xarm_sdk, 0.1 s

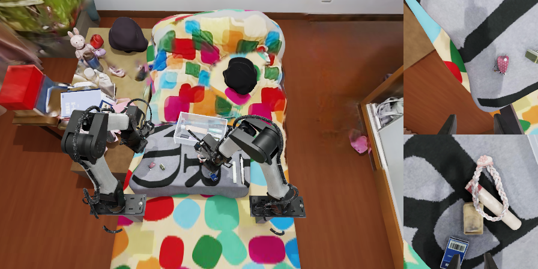R 214 -59 64, 13 20 -97, 80 -60 -1, 22. L 259 277 134, -1 1 -100, -58 -82 0, 33. Camera -188 -24 1132, 47 1 -88, 1 -100 -1
right.set_servo_cartesian([213.6, -58.5, 64.3, -179.3, -13.6, 53.2])
right.set_gripper_position(197)
left.set_servo_cartesian([259.1, 277.0, 133.7, 179.9, 0.7, -35.1])
left.set_gripper_position(303)

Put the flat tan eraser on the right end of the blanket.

right.set_servo_cartesian([216.0, -56.3, 66.3, -179.5, -13.8, 53.0])
right.set_gripper_position(206)
left.set_servo_cartesian([259.1, 277.0, 133.7, 179.9, 0.7, -35.0])
left.set_gripper_position(293)
